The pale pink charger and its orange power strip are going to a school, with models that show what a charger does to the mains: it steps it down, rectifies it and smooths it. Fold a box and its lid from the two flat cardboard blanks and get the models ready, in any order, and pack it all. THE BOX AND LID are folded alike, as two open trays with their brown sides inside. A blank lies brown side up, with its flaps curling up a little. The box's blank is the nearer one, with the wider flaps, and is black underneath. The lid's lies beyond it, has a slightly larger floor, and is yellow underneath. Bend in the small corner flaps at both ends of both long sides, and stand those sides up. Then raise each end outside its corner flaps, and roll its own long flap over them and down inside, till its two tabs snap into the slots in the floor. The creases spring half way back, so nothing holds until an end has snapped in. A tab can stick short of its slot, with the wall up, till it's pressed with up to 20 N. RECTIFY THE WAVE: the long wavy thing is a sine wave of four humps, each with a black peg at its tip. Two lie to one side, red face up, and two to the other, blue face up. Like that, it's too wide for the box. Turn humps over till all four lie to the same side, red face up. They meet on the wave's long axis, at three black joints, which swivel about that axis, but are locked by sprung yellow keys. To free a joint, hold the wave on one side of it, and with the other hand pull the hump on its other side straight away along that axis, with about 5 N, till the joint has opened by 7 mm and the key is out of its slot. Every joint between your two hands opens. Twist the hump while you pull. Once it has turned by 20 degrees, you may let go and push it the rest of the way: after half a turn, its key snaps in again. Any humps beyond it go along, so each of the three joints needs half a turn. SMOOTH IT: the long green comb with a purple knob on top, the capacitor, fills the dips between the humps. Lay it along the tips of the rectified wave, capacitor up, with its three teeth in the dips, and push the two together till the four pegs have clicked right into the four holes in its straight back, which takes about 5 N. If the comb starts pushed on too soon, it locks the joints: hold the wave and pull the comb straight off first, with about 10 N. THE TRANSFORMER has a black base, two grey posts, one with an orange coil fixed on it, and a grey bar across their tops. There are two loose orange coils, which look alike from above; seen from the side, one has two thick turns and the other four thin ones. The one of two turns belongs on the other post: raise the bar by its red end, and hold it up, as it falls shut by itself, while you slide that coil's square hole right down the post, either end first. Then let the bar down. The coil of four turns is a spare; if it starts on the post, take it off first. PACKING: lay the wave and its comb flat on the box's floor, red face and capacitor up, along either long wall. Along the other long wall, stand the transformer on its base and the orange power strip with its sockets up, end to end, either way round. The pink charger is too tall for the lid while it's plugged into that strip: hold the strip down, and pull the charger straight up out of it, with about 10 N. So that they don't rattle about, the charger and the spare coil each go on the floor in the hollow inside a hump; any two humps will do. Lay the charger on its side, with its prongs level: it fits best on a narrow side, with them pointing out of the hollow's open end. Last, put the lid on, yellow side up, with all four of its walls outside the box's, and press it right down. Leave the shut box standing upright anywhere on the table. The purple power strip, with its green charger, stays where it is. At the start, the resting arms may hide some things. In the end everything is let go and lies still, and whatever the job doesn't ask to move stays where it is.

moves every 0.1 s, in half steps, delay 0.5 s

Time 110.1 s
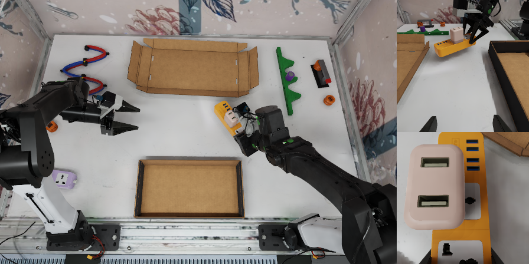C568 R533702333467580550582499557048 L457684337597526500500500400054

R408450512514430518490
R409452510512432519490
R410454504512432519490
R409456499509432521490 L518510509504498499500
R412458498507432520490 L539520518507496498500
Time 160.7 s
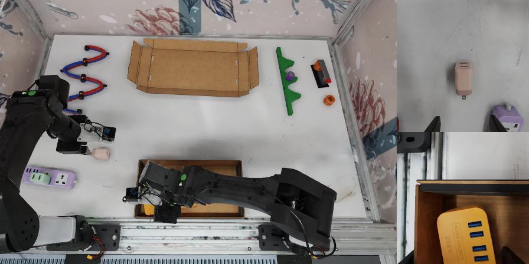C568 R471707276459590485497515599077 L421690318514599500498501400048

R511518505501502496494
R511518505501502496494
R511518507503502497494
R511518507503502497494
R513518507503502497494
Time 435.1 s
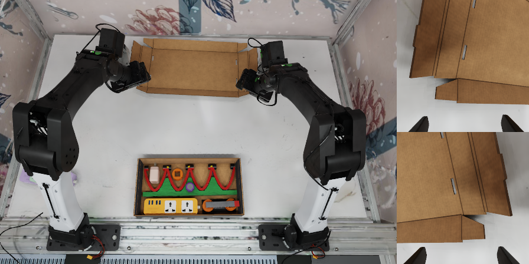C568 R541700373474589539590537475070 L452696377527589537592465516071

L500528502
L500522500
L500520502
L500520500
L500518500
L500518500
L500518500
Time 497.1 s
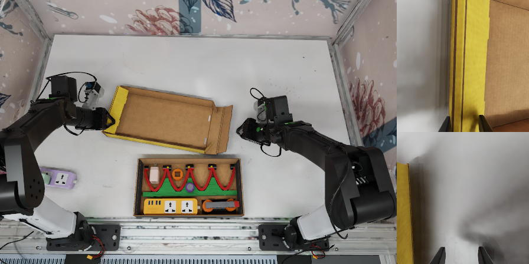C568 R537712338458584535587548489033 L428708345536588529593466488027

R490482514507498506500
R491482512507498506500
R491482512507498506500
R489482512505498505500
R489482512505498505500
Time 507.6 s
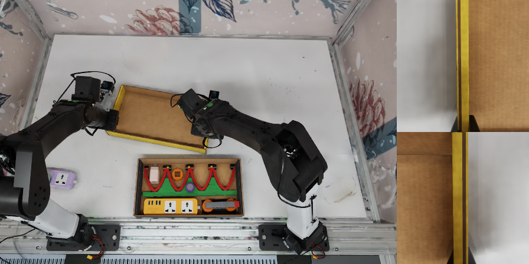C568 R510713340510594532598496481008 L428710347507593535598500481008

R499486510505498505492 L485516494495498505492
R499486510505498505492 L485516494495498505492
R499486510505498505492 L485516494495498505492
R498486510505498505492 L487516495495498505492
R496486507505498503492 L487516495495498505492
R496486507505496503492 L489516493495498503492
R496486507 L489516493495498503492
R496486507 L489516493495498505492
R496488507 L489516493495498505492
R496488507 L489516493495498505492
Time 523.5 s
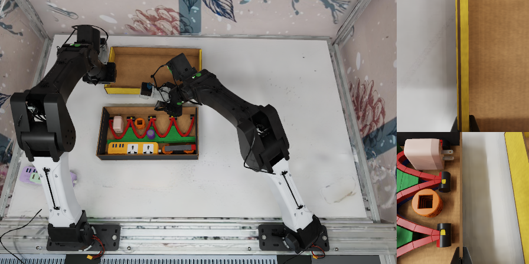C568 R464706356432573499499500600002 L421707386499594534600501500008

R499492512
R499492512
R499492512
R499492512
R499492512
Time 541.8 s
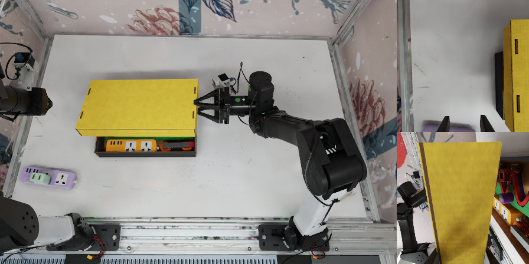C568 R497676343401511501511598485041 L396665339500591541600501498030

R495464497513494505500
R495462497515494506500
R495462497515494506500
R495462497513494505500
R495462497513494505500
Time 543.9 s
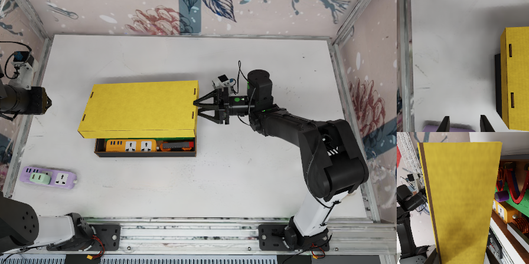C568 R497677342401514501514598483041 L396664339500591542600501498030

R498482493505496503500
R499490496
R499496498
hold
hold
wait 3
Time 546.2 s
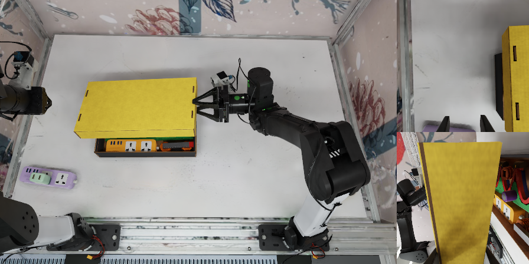C568 R496673342401512500512599488041 L396664339500591542600501498030

R504564491495498497500
R504566491495498497500
R505568489495498497500
R505564487493498496500
R506560485493498496500
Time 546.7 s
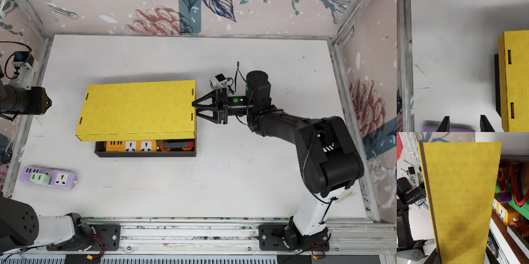C568 R496678342401511498511599489041 L396664339500591542600501498030

R504552483493498496500
R505546481493496496500
R505542481493496496500
R504540478493496496500
R504538476491496496500
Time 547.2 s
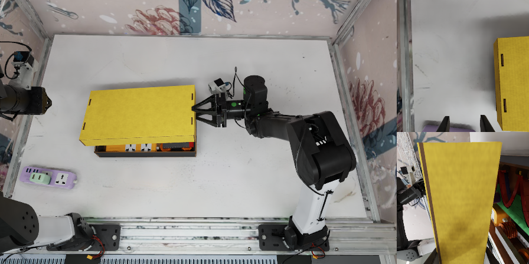C568 R496685342401512497512599489041 L396664339500591542600501498030

R504538476489496495500
R504536476491496496500
R504534476491496496500
R505534474491496496500
R505532474491496496500
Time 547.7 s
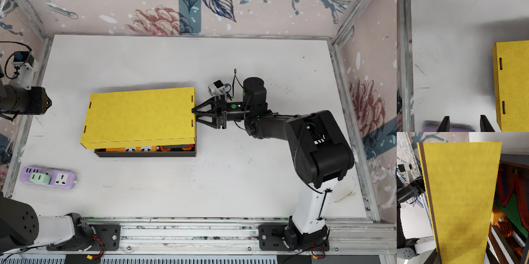C568 R496686341401511496512599490041 L396664339500591542600501498030

R506530477491498496500
R506528477491498496500
R505530479495500495500
R504528483499502496500
R504528485501502494500
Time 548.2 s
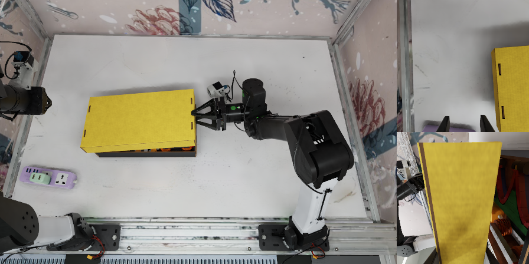C568 R495687339401511494512599491041 L396664339500591542600501498030

R503524486503502495500
R503524488503502495500
R505524489503504495500
R507526489501504494500
R506526491501504496500
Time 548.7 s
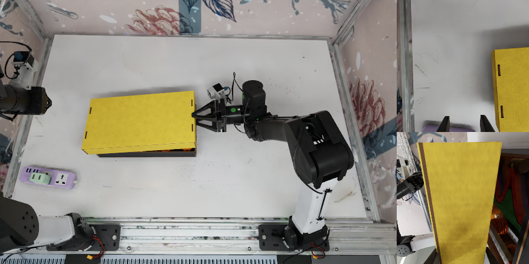C568 R496688339401512495513599493041 L396664339500591542600501498030

R506522493
R506522493499504496500
R504522493497504495500
R506522493497504495500
R506522493497504495500
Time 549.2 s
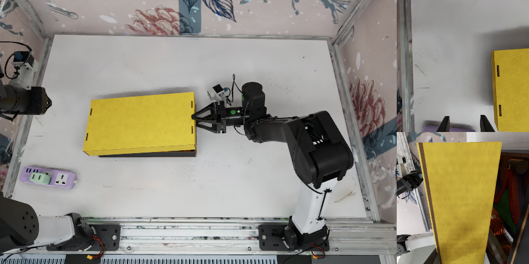C568 R496690338401513495513599497041 L396664339500591542600501498030

R506522493497504495500
R506522493495504495500
R506522493495504495500
R506522493495504495500
R504522493495504495500
R506522493495504495500
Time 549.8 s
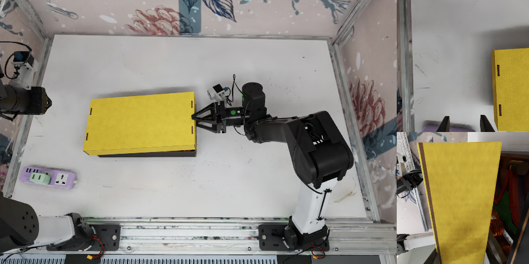C568 R496689338401513495513599498041 L396664339500591542600501498030

R506522493495504497500
R506522493495504497500
R508520492497502495500
R511518490
R513516491497500495500
R515514491
R515514491
R515510491
R517514490
R519518488
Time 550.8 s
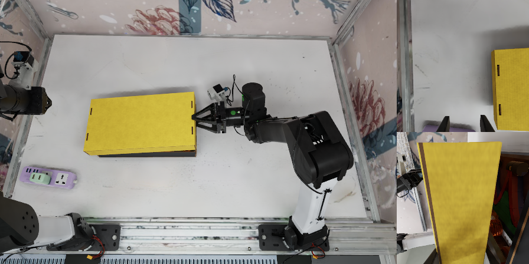C568 R496690338401513496513599500041 L396664339500591542600501498030

R520522487494500499500
R520526485492500498500
R520528487490500498500
R518528486490500499500
R516530487492500500500
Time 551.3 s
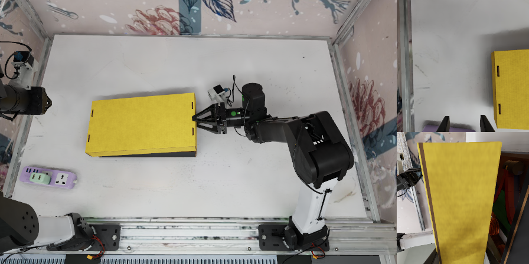C568 R496691338401514495514599501041 L396664339500591542600501498030

R516532487491500502500
R513534489489500501500
R513538489487500501500
R513538489487500501500
R513538489487500501500
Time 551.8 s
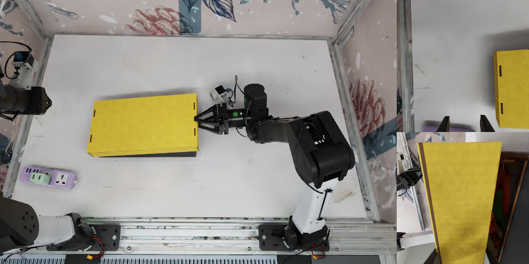C568 R498691338401514496514599501041 L396664339500591542600501498030

R513540489487502501500
R513540489487502501500
R513538489487502501500
R511538488487502501500
R509536490490502499500
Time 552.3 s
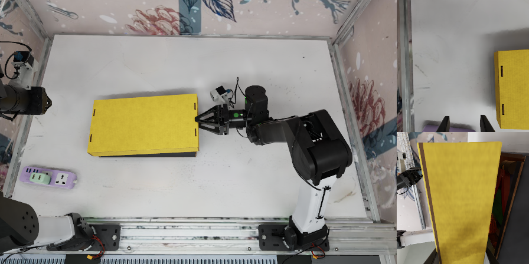C568 R498692338401511496511599502041 L396664339500591542600501498030

R509536490490500499500
R506532491490500499500
R504532493492500500500
R504530493490500499500
R506528493490502498500
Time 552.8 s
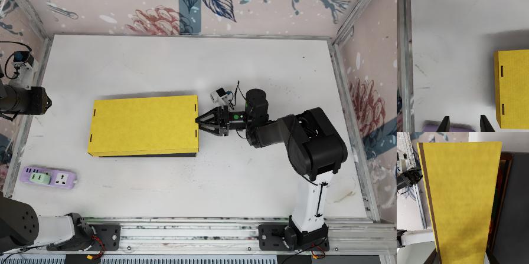C568 R498694337401509496509600502041 L396664339500591542600501498030

R506526493490502498500
R508526494490502498500
R508526494490502498500
R508526494490502498500
R506528493488502497500
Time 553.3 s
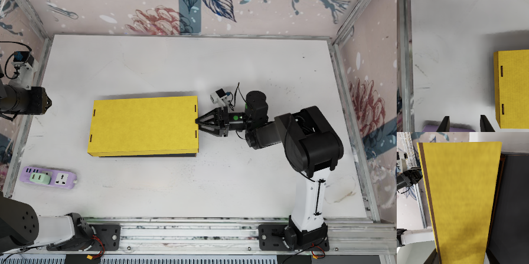C568 R498695337400508496508600502041 L396664339500591542600501498030

R508528494488502497500
R508530494488502497500
R508530494489502495500
R506530491489502495500
R506530491489502495500
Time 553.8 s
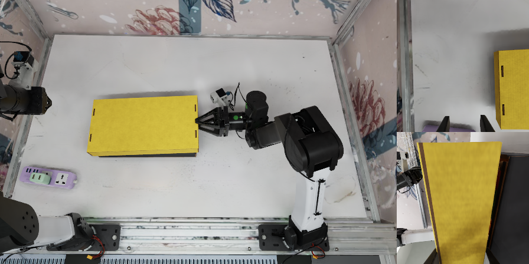C568 R498695338400507496507600503041 L396664339500591542600501498030

R508530494491502496500
R508530494491502496500
R508518494491502496500
R506504491491502496500
R508492494491502496500
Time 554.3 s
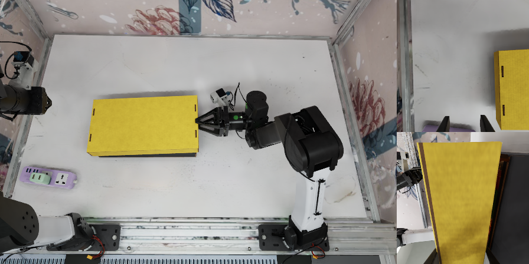C568 R498695338400507496507600503041 L396664339500591542600501498030

R508478494493502496500
R505470495
R505470497497502497500
R504474499
R504476499497502497500
R504474501
R504472501
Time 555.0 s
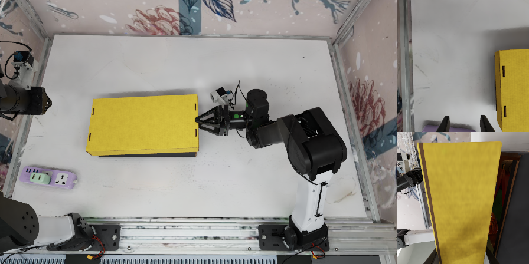C568 R498692337400508496508600501041 L396664339500591542600501498030

R501472502491502496500
R499472504485504494500
R491468512473504491500
R485464519462506488500
R485474519470506490500
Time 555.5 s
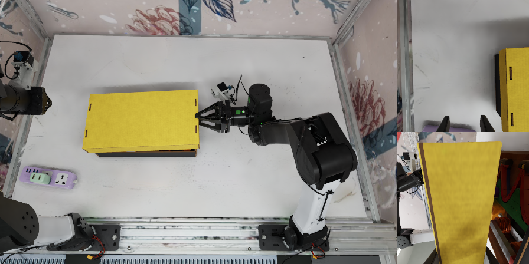C568 R498685337400508496508600502041 L396664339500591542600501498030

R493488513479506493500
R501510504484506492500
R503518503485506492500
R503514505489506495500
R503510505495504497500
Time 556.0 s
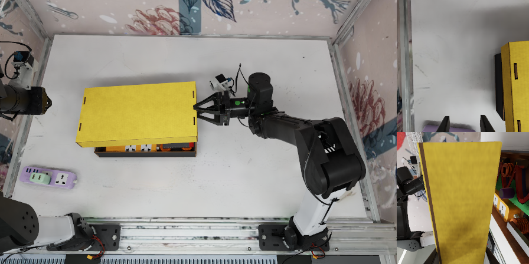C568 R496675340401509495509600496041 L396664339500591542600501498030

R503508505495504497500
R503508505497504497500
R503508505497504497500
R503508505497504497500
R503508505497504497500
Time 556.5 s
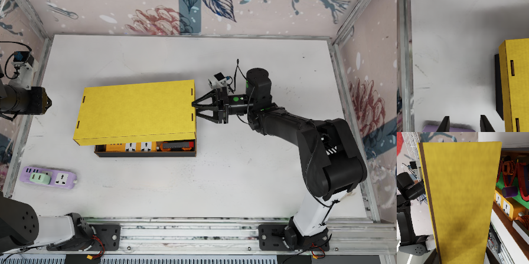C568 R496675340401510495511599489041 L396664339500591542600501498030

R503508505497504497500
R501508504497504497500
R501508504
R501506502
R501504502
R502504500
R502504500
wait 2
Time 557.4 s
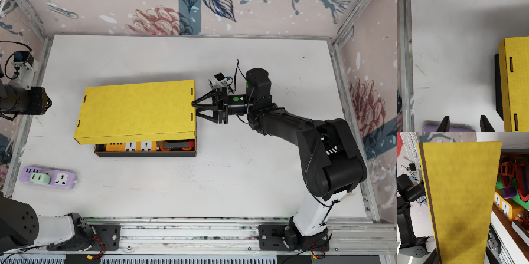C568 R496675341401511496512599488041 L396664339500591542600501498030

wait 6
R500516498
R500530498
R500540498
R502550499
R502556499
R502554499
R500552498
R500550498
R501550496
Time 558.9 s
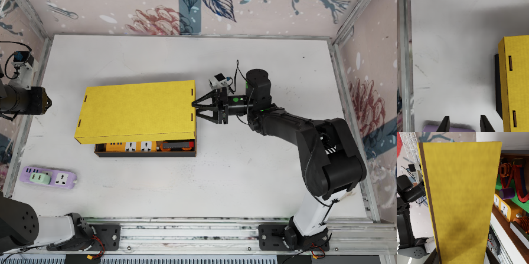C568 R496677341401511496512599488041 L396664339500591542600501498030

R501550494498500500500
R502544492
R502540490
R503532488498496500500
R502526486
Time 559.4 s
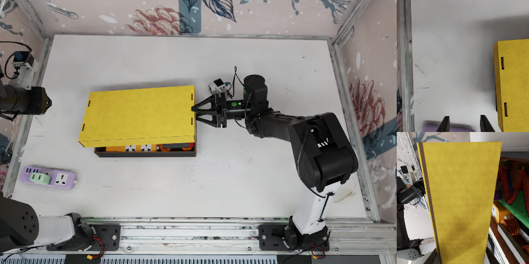C568 R495684341401512496512598487041 L396664339500591542600501498030

R502522486
R500522484496494499500
R501520482496494499500
R501520480494494499500
R503518480494494499500
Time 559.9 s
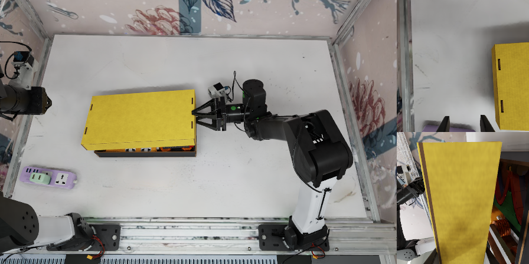C568 R496688340401512496512598488041 L396664339500591542600501498030

R504516478494494499500
R502514478496494499500
R502512476496492501500
R502512476496492499500
R502512476498494500500
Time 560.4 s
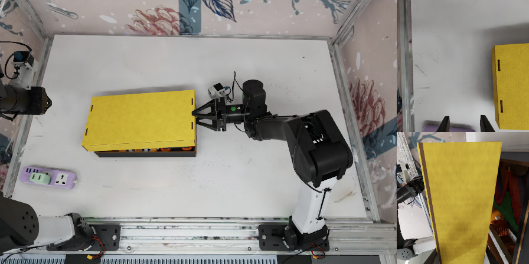C568 R496689340401512496513599489041 L396664339500591542600501498030

R501512480502496499500
R500510485506498500500
R499506487508498500500
R499506487508500500500
R499506489508500500500
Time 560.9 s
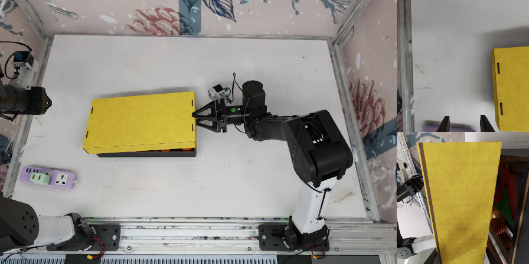C568 R496690339401513495513598489041 L396664339500591542600501498030

R498504491510500501500
R498502493510500501500
R498504493510500501500
R498504493508500500500
R500502494506500501500
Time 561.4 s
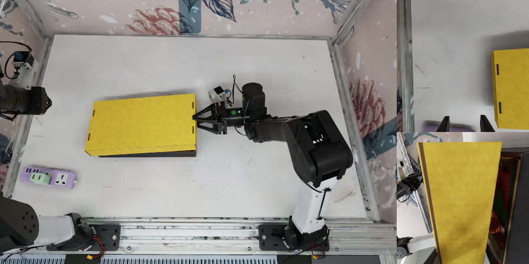C568 R496691338401514495514599491041 L396664339500591542600501498030

R500502494
R500502494
R499502496
R499502496
R499502496
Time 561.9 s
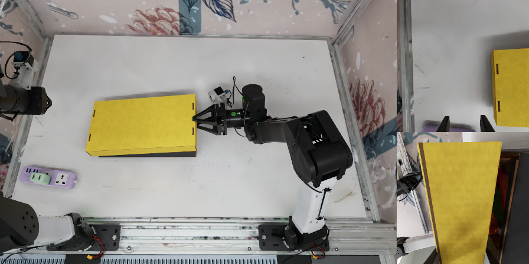C568 R496692338401514496515599495041 L396664339500591542600501498030

R499502496
R499502496
R499502496
R499502496
R499502496
R499502498
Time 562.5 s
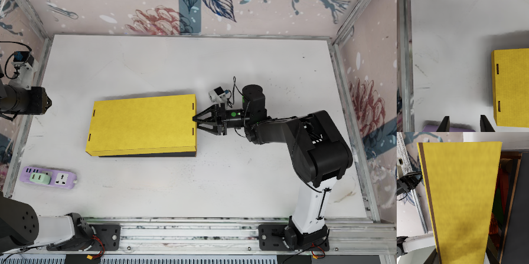C568 R496692338401514496514599496041 L396664339500591542600501498030

R499502498
R503500495500498500500
R506500493
R508500494502498499500
R510500492
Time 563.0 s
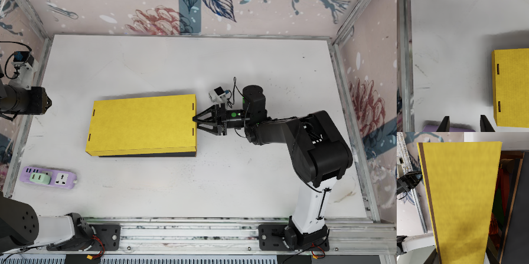C568 R497692337401514497514599497041 L396664339500591542600501498030

R511500490
R511500488
R513502491
R515504491
R514508493
R514510493497496503500
R512510493495496503500
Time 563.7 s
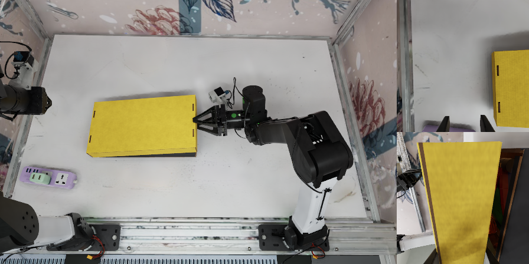C568 R497692337401515496515599499041 L396664339500591542600501498030

R513512491493496504500
R512516493493496504500
R512518493493496504500
R510520494493496504500
R510520494493498504500
